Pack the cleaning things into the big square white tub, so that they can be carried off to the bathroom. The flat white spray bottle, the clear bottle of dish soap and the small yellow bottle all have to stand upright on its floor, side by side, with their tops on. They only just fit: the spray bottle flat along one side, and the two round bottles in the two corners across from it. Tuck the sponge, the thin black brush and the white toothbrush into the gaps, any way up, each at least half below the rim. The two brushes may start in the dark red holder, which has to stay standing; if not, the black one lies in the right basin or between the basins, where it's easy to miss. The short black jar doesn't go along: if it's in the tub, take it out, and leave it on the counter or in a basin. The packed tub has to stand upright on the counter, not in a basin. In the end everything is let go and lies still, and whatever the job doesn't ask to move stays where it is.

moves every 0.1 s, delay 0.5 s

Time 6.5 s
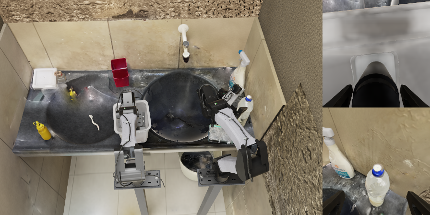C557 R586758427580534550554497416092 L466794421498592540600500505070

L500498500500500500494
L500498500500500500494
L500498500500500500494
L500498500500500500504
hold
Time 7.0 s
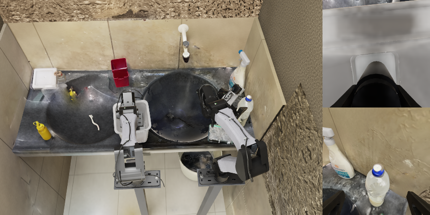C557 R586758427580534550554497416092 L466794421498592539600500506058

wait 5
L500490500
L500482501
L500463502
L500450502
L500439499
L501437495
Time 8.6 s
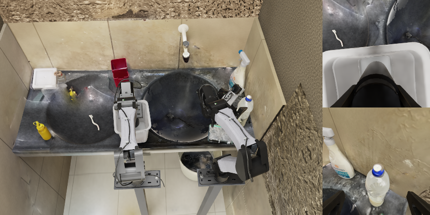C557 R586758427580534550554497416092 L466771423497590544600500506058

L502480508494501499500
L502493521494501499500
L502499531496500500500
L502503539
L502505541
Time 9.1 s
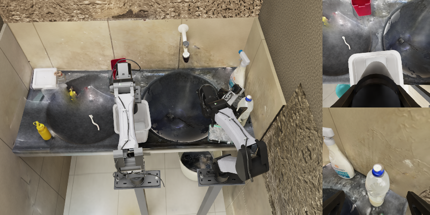C557 R586758427580534550554497416092 L466746424497590544600500506058

L500508543
L500511546
L500512548
L499515551504500500500
L499516551505500500500
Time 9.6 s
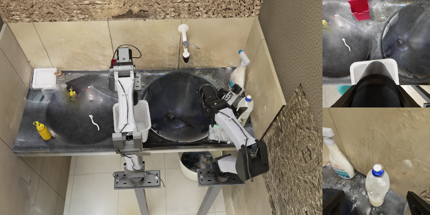C557 R586758427580534550554497416092 L467744436498593538600500505058

L499518552506500500500
L500512540506500500500
L500515540506500500500
L499517541506500500500
L499523546506500500500
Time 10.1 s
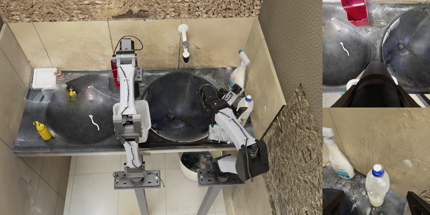C557 R586758427580534550554497416092 L467751450498594534600500505058

L499519539506500500500
L499522537506500500500
L499525537506500500500
L498533539505500500500
L499532532
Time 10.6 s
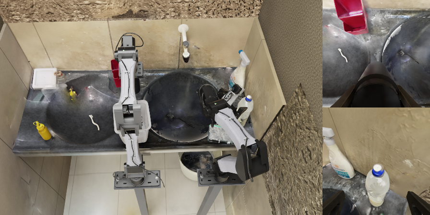C557 R586758427580534550554497416092 L467759462498594534600500505058

L498539527
L497542524
L497536521
L497540518
L497540515
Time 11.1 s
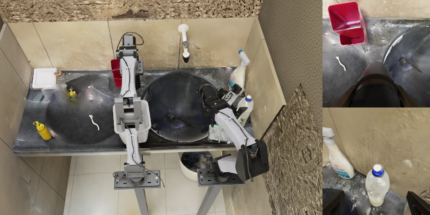C557 R586758427580534550554497416092 L466767472498593537600500505058

L497536512
L497530512504500500500
L497526512504500500500
L497525510504500500500
L498523509503500500500
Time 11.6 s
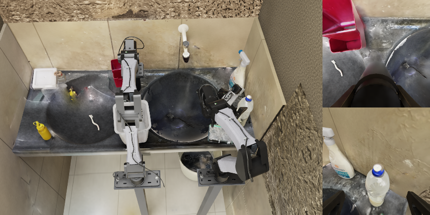C557 R586758427580534550554497416092 L466778476498593536600500505058

L498521508
L498519508
L498520507
L498521506
L498522505
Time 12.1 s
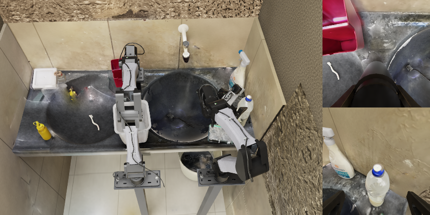C557 R586758427580534550554497416092 L466787477498593537600500505058

L498521504
L498518504
L498516504
L498515504
L498515504
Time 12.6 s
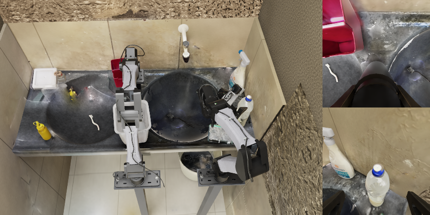C557 R586758427580534550554497416092 L466790477498592538600500505058

L498515503
L498513503
L498507502
L499501502
L500498502
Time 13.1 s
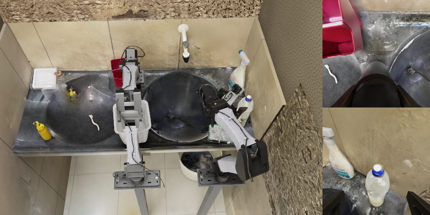C557 R586758427580534550554497416092 L466792478498592539600500505058

hold
hold
hold
hold
L500499499500501500534
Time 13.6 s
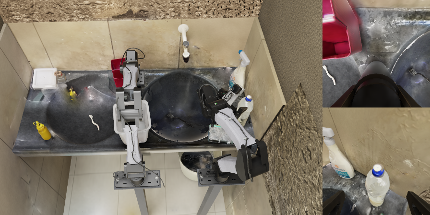C557 R586758427580534550554497416092 L465795479498592539600500505058

L500499499500501500534
L501500499500500500520
hold
hold
hold
hold
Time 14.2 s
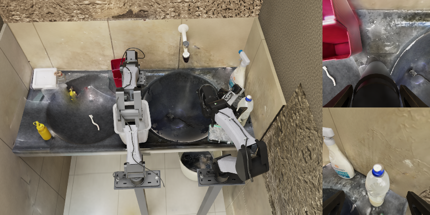C557 R586758427580534550554497416092 L465795479498592539600500505090

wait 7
L499498500
L499498500
hold
hold
hold
L500491496500500500494
L501483493500500500494
L501471487500500500488
L500458482500500500488
L491454476502497500488
L482454472503495501488
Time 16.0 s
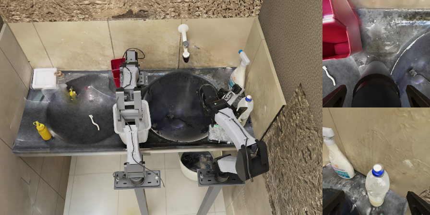C557 R586758427580534550554497416092 L465795479498592539600500505089

L473462469503492501490
L466475464501490501494
L465487462499490501500
L477495472498493501500
L477494474499493502500
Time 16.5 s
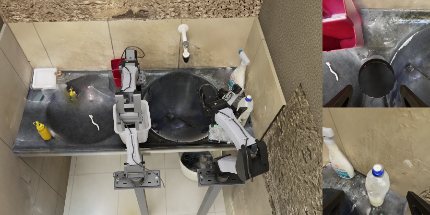C557 R586758427580534550554497416092 L465786474498592540600500506070

L473493474501492502500
L466491469502491502500
L471489478502493502500
L472489481503494503500
L472492481503495503500
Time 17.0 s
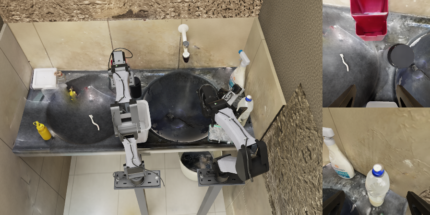C557 R586758427580534550554497416092 L453777463492589544598500518062

L466494475503494503500
L472492483504495502500
L473491486505496502500
L472493486505496503500
L467495481505495502500
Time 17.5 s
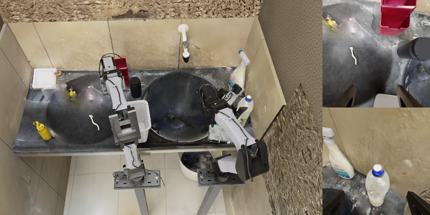C557 R586758427580534550554497416092 L442775453486589543596501528062

L475494486505497502500
L476493488506498502500
L475494487507498502500
L469495484507497501500
L475494488506497501500
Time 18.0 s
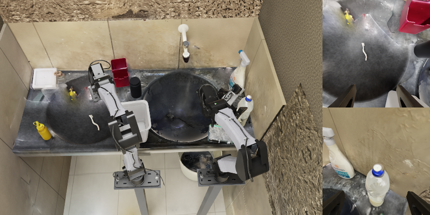C557 R586758427580534550554497416092 L428775443478588542592503540062

L476493490506498502500
L475494489506499502500
L469495485507498502500
L474495489506498502500
L476495490506499502500
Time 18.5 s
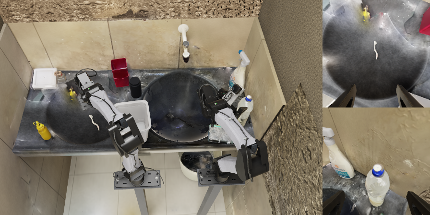C557 R586758427580534550554497416092 L415775434472586542587503550062

L474496490506499502500
L468497486507498502500
L473499490505498501500
L474501491505499501500
L472504491505499501500
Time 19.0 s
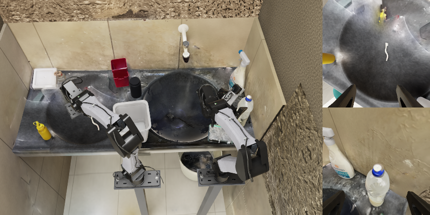C557 R586758427580534550554497416092 L405775427468585543583503556062

L466505489505498500500
L460506485505496500500
L459503486505496501500
L468496495506499503500
L468490497506499504500
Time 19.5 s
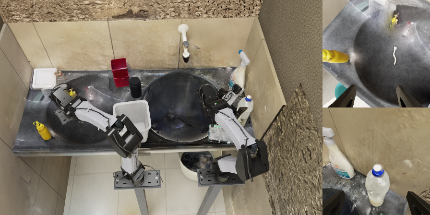C557 R586758427580534550554497416092 L394774419462581544578503562062

L469489498506500504500
L467490497506499504500
L470493497505499503500
L477494500505501503500
L479493502505501503500
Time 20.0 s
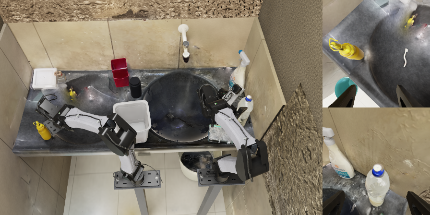C557 R586758427580534550554497416092 L382778409459581541572500570062

L481493503505501503500
L481493503504501503500
L481493504504502503500
L482494503504502502500
L482494503504501502500
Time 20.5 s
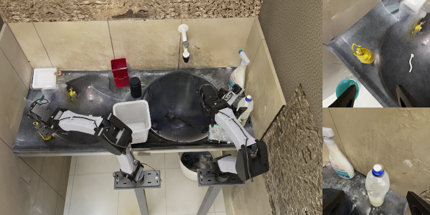C557 R586758427580534550554497416092 L375777405456580541568500573062

L484494504504501502500
L486495505504502502500
L488495507504502502500
L489495507504503502500
L489494507503503502500
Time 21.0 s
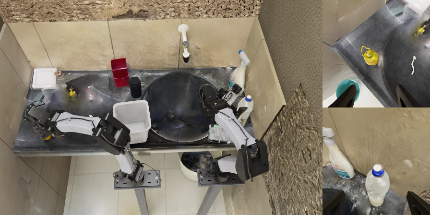C557 R586758427580534550554497416092 L371776403454579541566499575062

L489495507503503502500
L491496506503502502500
L496498504
L498498502
hold
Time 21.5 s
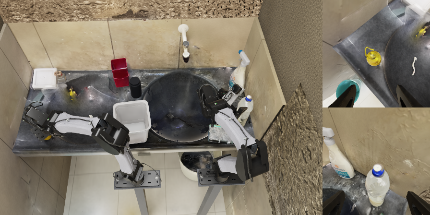C557 R586758427580534550554497416092 L370776403454578542566499575062

hold
hold
hold
hold
L496505501
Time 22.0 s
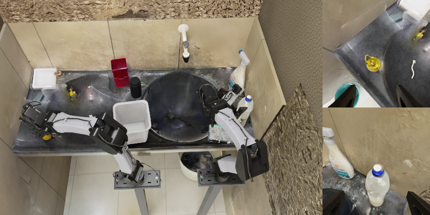C557 R586758427580534550554497416092 L368775404454576545568498574062

L493509502501498500500
L487517506
L485522508501497500500
L489519507501497499500
L491517508501497499500
L492513507
L493514508
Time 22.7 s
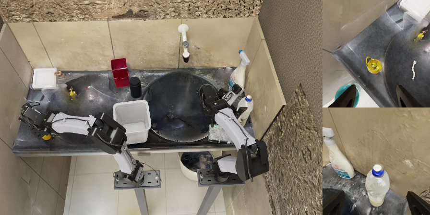C557 R586758427580534550554497416092 L366777405453576545568498574062

L494514508
L497509507
L498507507
L498506507
L497508508
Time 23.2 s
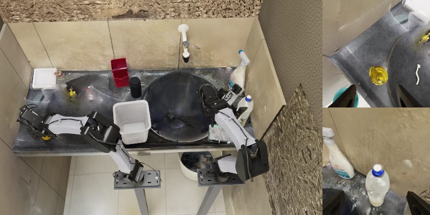C557 R586758427580534550554497416092 L361783407453576545567497574062

L497509508
L497508508
L497505506
L498502504
L499501503
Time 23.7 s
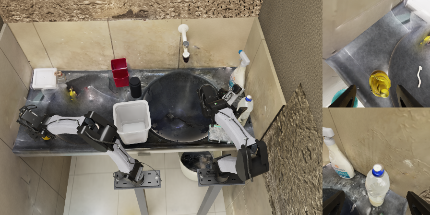C557 R586758427580534550554497416092 L359786408453575546567496574062

L500501503
L500501502
L500501502
L500502502
hold
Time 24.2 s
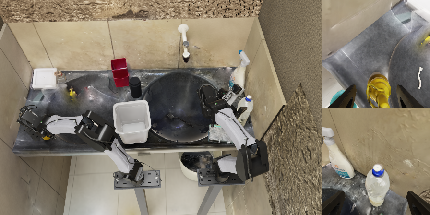C557 R586758427580534550554497416092 L358788410453575546567496574062

hold
L499501498
hold
hold
hold
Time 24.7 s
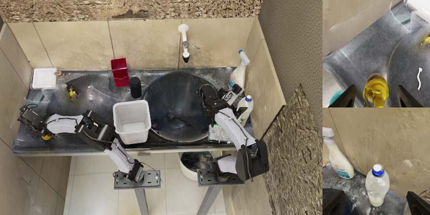C557 R586758427580534550554497416092 L358788411453576546566496575062

L501500500500500500494
L501500500500500500494
L500500500500500500488
L501500500500500500488
L501500500500500500488
L501500500500500500488
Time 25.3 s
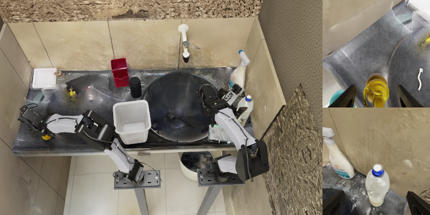C557 R586758427580534550554497416092 L358789411453576545565496575060

L501500500500500500488
L500500500500500500488
L501500500500500500488
L501500500500501500488
L501500500500501500494
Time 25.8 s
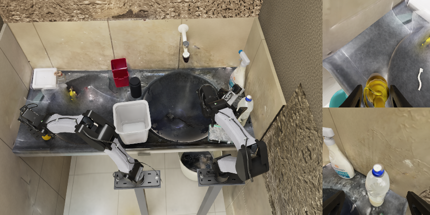C557 R586758427580534550554497416092 L358789411453576545565496576040

L500500500500500500494
L500500499500500500494
L500500499500500500504
hold
hold
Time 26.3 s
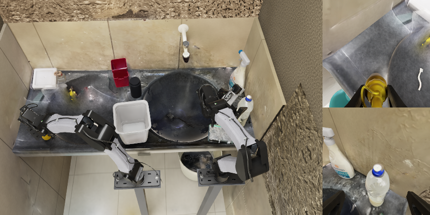C557 R586758427580534550554497416092 L358789411453576545565496576033

L500492499
L500483499
L500463499
L501445499
L507441500500503500500
L517446500499507498500
L530455500498511497500
L539456503498515497500
L553451507499520497500
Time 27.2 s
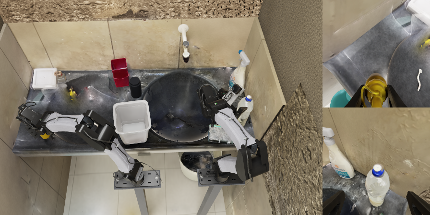C557 R586758427580534550554497416092 L356781411451575545565497576033

L563442511501523498500
L554451511502520499500
L561452510502520500500
L568456509502521499500
L571460509501520498500
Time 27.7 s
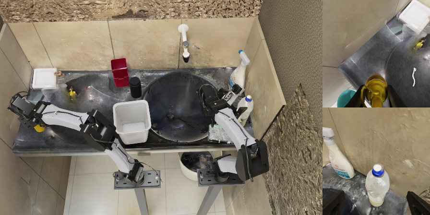C557 R586758427580534550554497416092 L360766412455577546571499570033

L569459509502519499500
L564461507503518499500
L551471503503514498500
L550475502502513498500
L554476503502514497500
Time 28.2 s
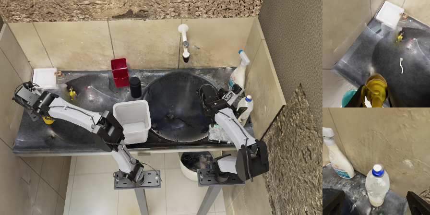C557 R586758427580534550554497416092 L375753415464577553583500555033

L561472504502515498500
L552473502503513499500
L554473501503513499500
L555475500503513499500
L561476501503515498500
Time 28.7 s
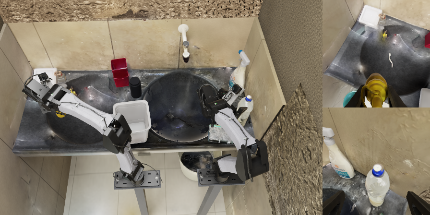C557 R586758427580534550554497416092 L391744418474577558591500541033

L552478500503513498500
L553479498503513498500
L555480498502513498500
L562481499502514497500
L553482497502512497500
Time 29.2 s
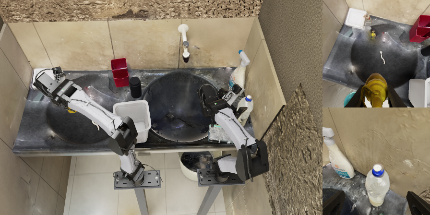C557 R586758427580534550554497416092 L406738421481577561596501529033

L552483495502512498500
L554485495502512498500
L561486496502514497500
L551489493501511497500
L549493490500510497500
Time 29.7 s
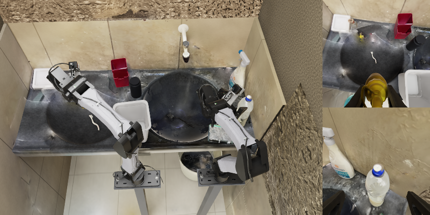C557 R586758427580534550554497416092 L421733423489577563599502515033

L550497491499511496500
L556499492498513496500
L545502489498509496500
L543506487497508496500
L543509487496509496500
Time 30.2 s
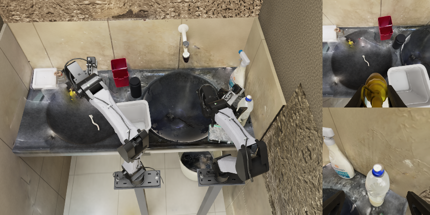C557 R586758427580534550554497416092 L436729425496575566600504501033

L546510489496510497500
L544513489497511498500
L540517489498510498500
L526512491499506499500
L515514495
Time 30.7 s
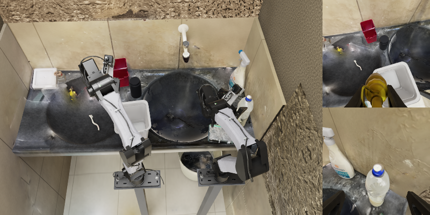C557 R586758427580534550554497416092 L454728426508575566599503484033

L508517498502500500500
L507521498
L506516499
L504510500503500500500
L503508500503500500500
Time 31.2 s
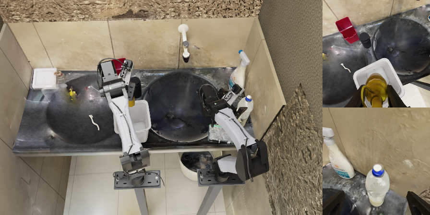C557 R586758427580534550554497416092 L468733424518577561595501470033

L503507499
L504507497
L504507496
L504507496
L503506496
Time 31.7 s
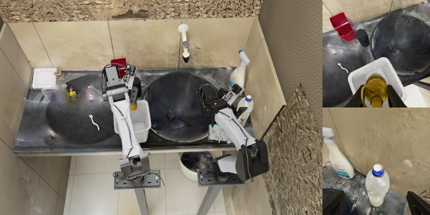C557 R586758427580534550554497416092 L469742425518578560595501470033

L503503496
L503500496
L503499495
L504499495
L503499495
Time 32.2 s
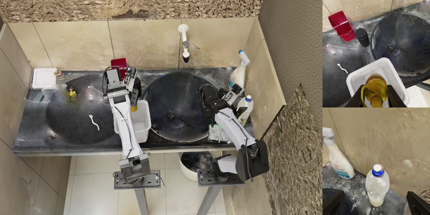C557 R586758427580534550554497416092 L469745425518577561595501470033

L502500497
L501502499
L501502500
hold
hold
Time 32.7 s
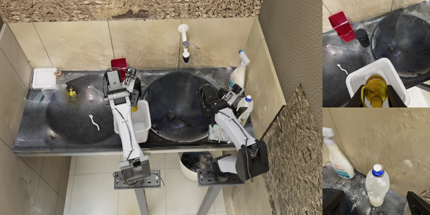C557 R586758427580534550554497416092 L469745425518576562595502470033

hold
L501508500499501499500
L501517500497501499500
L502531501497501499500
L503537504
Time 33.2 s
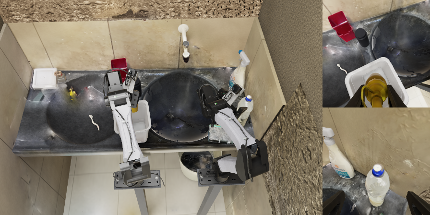C557 R586758427580534550554497416092 L470745424518576562595501470033

L503532505
L502530508503500500500
L500530510505499501500
L500529510504499501500
L499531510504499502500
L498529512505499502500
